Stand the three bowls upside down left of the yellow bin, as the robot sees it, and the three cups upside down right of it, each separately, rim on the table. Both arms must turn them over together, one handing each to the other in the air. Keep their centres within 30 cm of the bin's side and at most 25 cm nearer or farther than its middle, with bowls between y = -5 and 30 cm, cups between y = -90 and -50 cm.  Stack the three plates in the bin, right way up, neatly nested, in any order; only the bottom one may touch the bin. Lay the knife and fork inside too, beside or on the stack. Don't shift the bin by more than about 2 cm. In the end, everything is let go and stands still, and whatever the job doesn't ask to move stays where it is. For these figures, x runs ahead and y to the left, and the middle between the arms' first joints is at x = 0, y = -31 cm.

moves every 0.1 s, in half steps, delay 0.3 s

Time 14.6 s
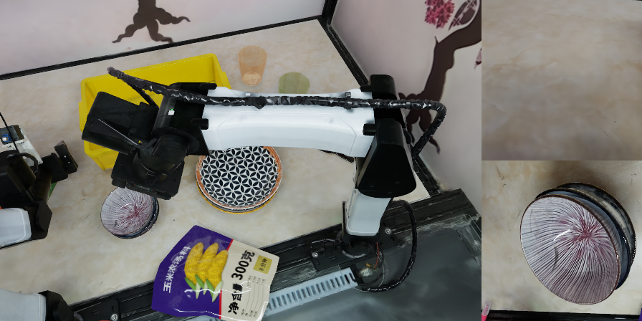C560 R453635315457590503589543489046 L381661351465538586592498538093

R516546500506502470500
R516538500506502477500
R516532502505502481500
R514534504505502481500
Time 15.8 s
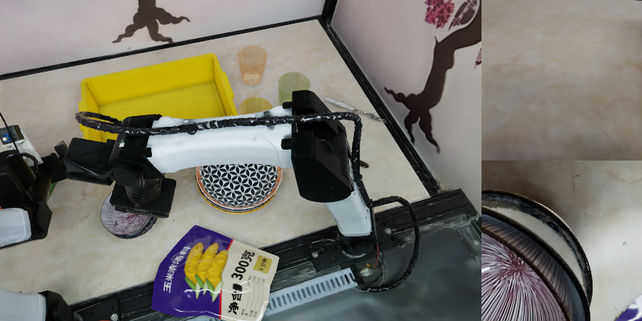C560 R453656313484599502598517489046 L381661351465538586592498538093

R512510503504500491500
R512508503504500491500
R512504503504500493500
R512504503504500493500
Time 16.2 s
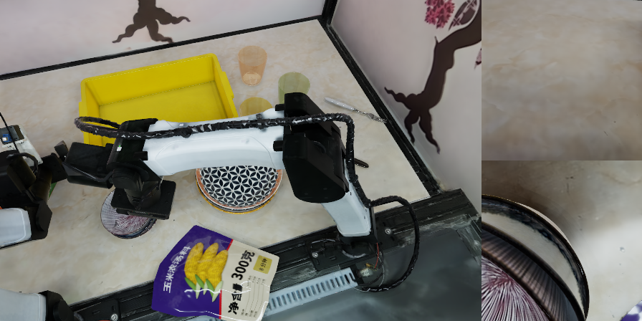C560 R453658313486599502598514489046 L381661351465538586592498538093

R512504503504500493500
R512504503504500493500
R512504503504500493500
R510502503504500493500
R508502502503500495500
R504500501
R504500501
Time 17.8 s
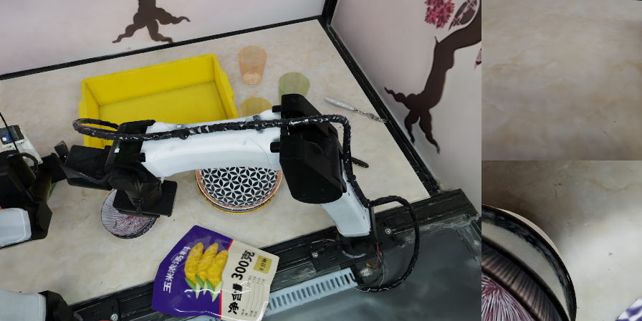C560 R454659314489599504599511490003 L381661351465538585592498538093

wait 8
R504502499
R504502499
R504502499
R504502499
R504502499
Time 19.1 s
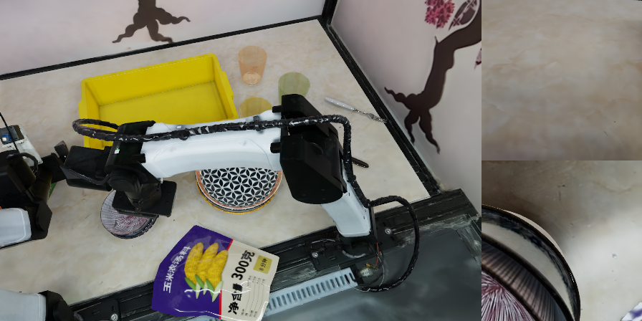C560 R454659314488599505599512489003 L381661351465538585592498538093

R504502499
R504500499
R504500499
R502500499
R504500499
R504500499
R504500499
R504500499
R504500499
R504500499
R502500499
R502500499
hold
R502476499 L503480490500500500483
R502452499 L506458479500500500483
R498416499498500516497 L512422462500500500491
R490388499498498532497 L518400449
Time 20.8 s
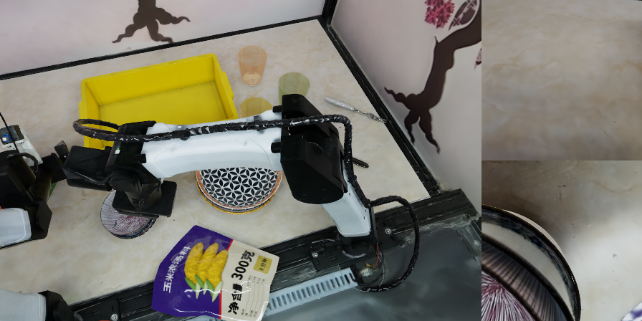C560 R454659314488599505599512489003 L381661351465539585592498539089

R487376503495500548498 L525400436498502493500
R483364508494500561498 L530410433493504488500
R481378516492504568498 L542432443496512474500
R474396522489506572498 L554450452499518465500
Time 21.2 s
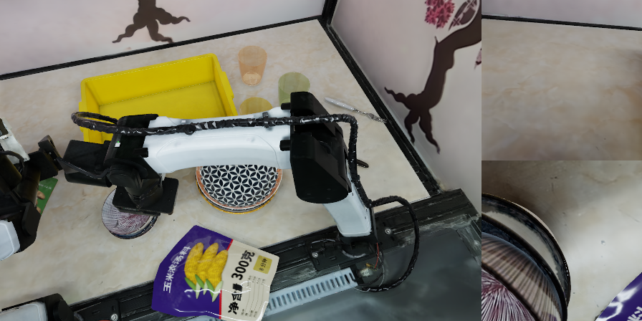C560 R456653313487599503599513489003 L383646345465533588592497538077

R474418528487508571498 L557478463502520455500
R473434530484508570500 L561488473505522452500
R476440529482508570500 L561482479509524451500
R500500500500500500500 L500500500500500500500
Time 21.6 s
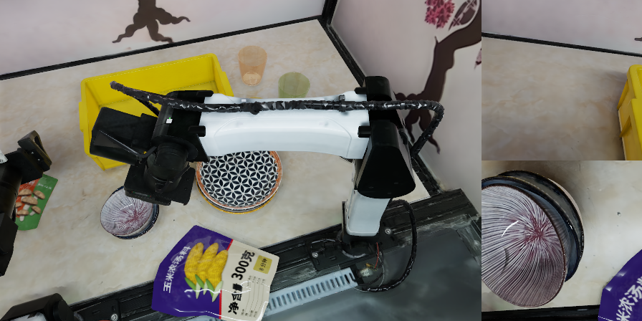C560 R460639313464593498593535487000 L389632337472531591593487533077

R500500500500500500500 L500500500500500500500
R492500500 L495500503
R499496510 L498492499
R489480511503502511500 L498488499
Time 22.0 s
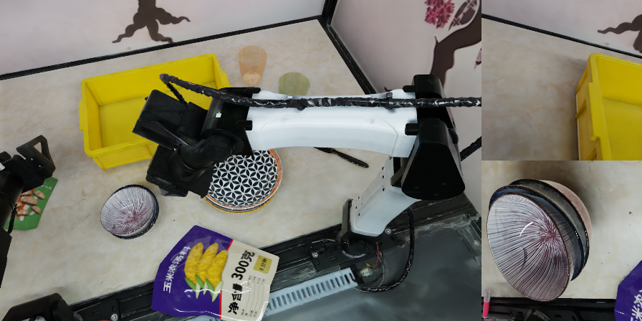C560 R464639315452588494587546480000 L394632334483533593592472527077

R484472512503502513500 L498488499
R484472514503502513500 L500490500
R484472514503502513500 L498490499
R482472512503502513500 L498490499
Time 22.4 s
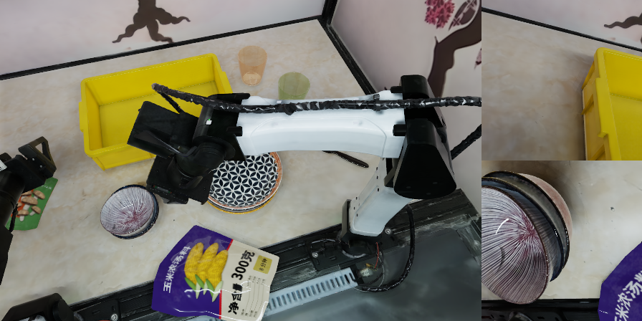C560 R465642314457590493589541481000 L394633335482535592592472528077

R482472512503502513500 L498488499
R482472514503502513500 L500490500
R482472514503502513500 L498488499
R482472514503502513500 L498490499
R482472512503502513500 L498488499
R484472512503502513500 L498490499
R482472512503502513500 L498488499
R482472512503502513500 L498488499
R483472510503502513500 L500490500
R483472510503502513500 L498490499
R483472510503502513500 L498490499
R483472510503502513500 L498488499
R483472510503502513500 L500488500
R485474510503502511500 L498490499
R486480507504500509500 L498490499
R488486505502500507500 L498490499
R491488504 L500490500
R491488504 L498488499
R493490504 L498490499
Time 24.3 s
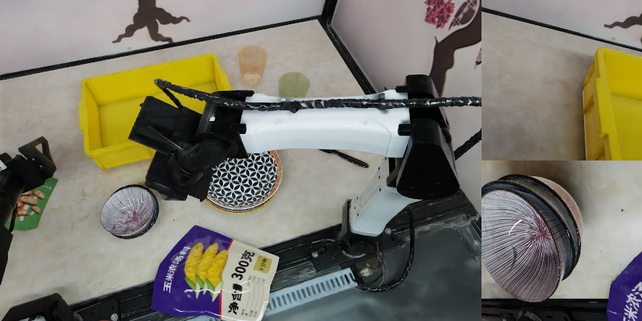C560 R464641314454588493587544480000 L394633335482535592592472528077

R493490504 L498490499
R493490502 L498490499
R493490502 L498488499
R493490502 L498490499
R493490502 L500490500
R493490502 L500490500
R493490502 L498488499
R493490502 L498488499
R495492503 L498488499
R496494501 L498490499
L498490499
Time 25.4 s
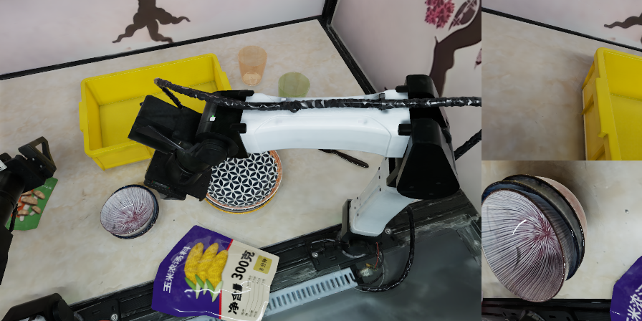C560 R464640315453588494587545480000 L394633335482535592592472528077

L498488499
L500488500
L498490499
L498488499
L498490499
L498490499
L498490499
L498490499
L500488500
L498488499
L498490499
L498488499
L500488500
L498490499
L498490499
L498490499
L498490499
L498488499
L498488499
L500488500
L498490499
L498488499
R488488499507498498540 L498488499
R474478495514496493540 L498488499
R466472495519494491531 L498488499
R468490487521492483507 L498488499
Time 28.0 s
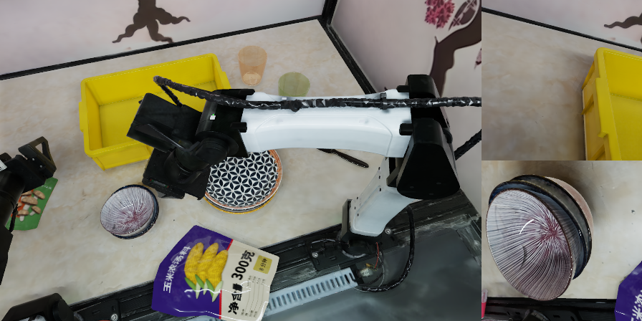C560 R463639315451587494586547481007 L394633335482535592592472528077

R490520491514496477500 L500490500
R507534498508498477500 L500488500
R516540500503500480500 L498490499
R515536498502500484500 L498490499
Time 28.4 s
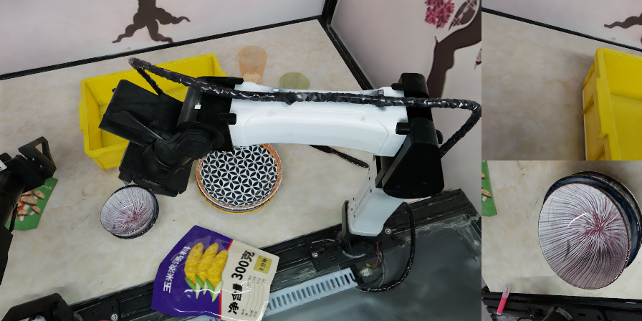C560 R455629315448585501585552487045 L394633335482535592592472528077

R511534497502500486500 L498490499
R509532496502500486500 L500490500
R507532496499500487500 L500492500
R508532494499500487500 L500492500
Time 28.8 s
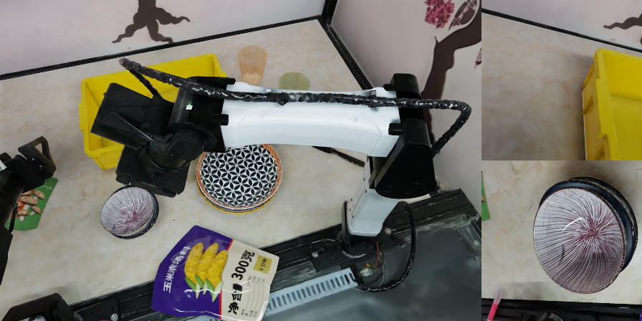C560 R456629315451587503586549489045 L394633335482535592592472528077

R506532493499498487500 L498492499
R506532493499498487500 L498492499
R506532493499498487500 L498492499
R506530493499500487500 L500492500
R506530493499500487500 L500492500
R505526495499500489500 L500492500
R505520497500500494500 L498494499
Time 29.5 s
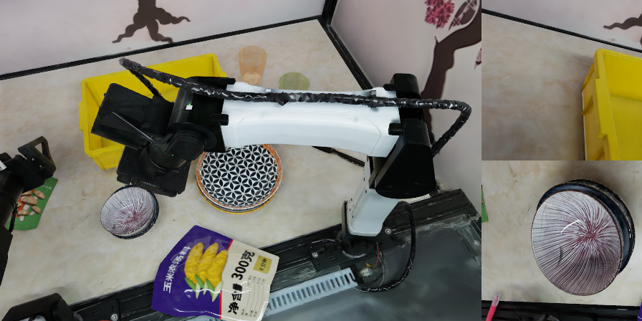C560 R456630315452587504587548489045 L394633335482535592592472528077

R503518497500500494500 L498494499
R503518497500500494500 L499494502
R503518497500500494500 L499494502
R503518497500500494500 L499494502
R503518497500500494500 L498494501
R503518497500500494500 L500494500
R503516497 L498494501
R505512497 L499494502
R504506499 L498494501
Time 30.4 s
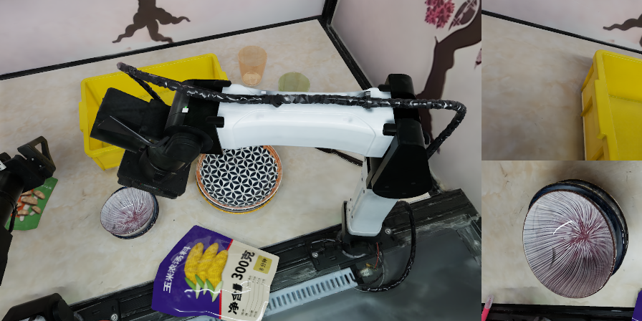C560 R456632315454589504588546489045 L394632334482534592592472528077

R504504499 L499494502
R504504501 L500494500
R504504501 L499494502
R504504501 L498494501
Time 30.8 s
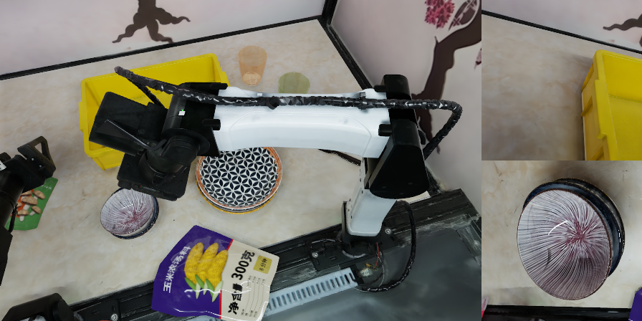C560 R456633314455589504589545489045 L394632334482534592592472528077

R501518498496500493500 L498494499
R499534498491498487500 L498494501
R495556497484496481500 L499494502
R491564496479496478500 L499494502
R491564496475494477500 L499494502
R491560496475494477500 L499494502
R497540495479496484500 L499494502
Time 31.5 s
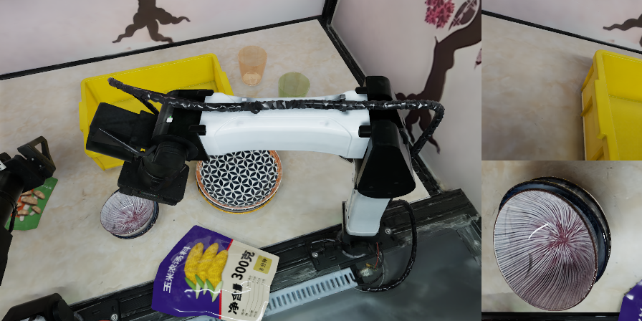C560 R456640313463593500592537489045 L394632334482534592592472528077

R502534494483496485500 L498494501
R503528495487498488500 L498494499
R503528497489498489500 L498494499
R504526499490500491500 L499494502
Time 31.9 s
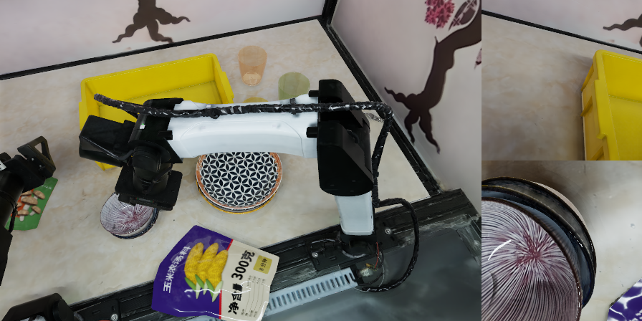C560 R454651313474596492596525488045 L394632334482534592592472528077

R506522500492500492500 L499494502
R504516501493500494500 L499494502
R504516501493500494500 L499494502
R504518501494500492500 L500494500
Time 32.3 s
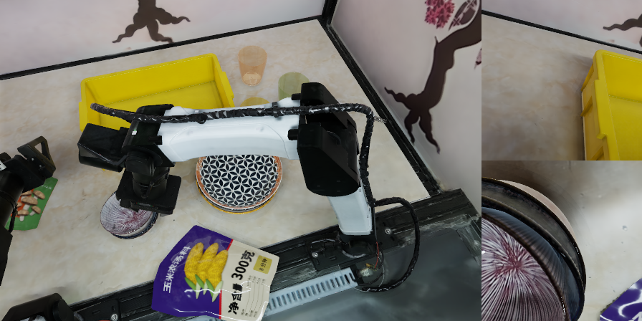C560 R454656312480597488597519488045 L394632334482534592592472528077

R504518501493500494500 L500494500
R504516501493502494500 L498494501
R503510503493502494500 L498494501
R503506503495502497500 L500494500
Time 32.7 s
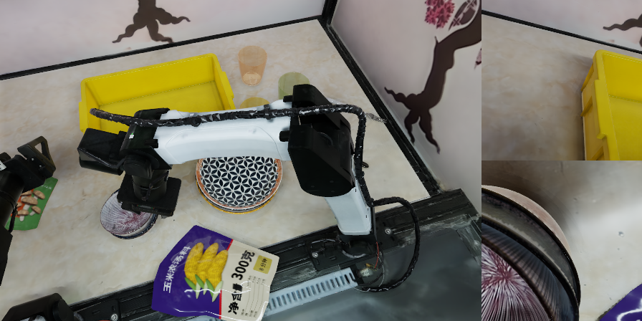C560 R454659312483598488598516488045 L394632334482534592592472528077

R504502501495502497500 L500494500
R504498501494502498500 L499494502
R504498501494502498500 L499494502
R506498502494502498500 L500494500
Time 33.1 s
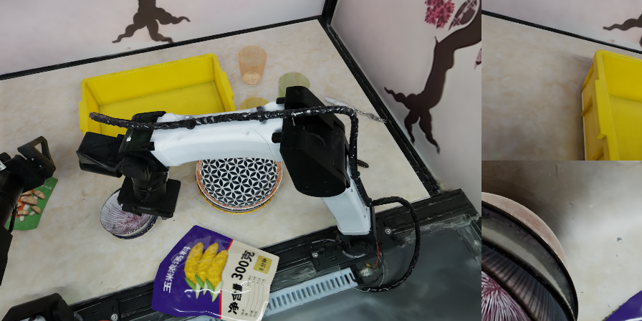C560 R454661312484598488598514489045 L394632334482534592592472528077

R504498501494502498500 L500494500
R504498501494502498500 L498494501
R504498501494502498500 L499494502
R504498501494502498500 L500494500
R504498501494502498500 L500494500
R504498501 L498494501
R504498501 L498494501
L499494502
L500494500
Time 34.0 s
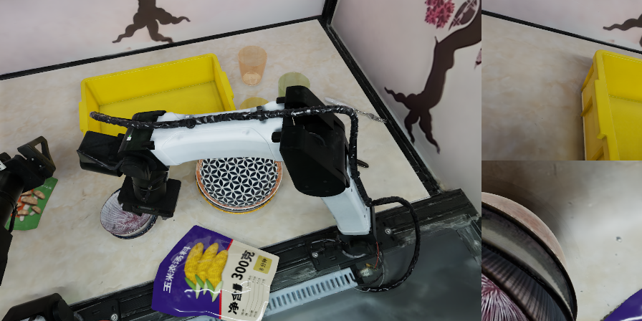C560 R454661312485598486598514488045 L394632334482534592592472528077

L500494500
L499494502
L499494502
L499494502
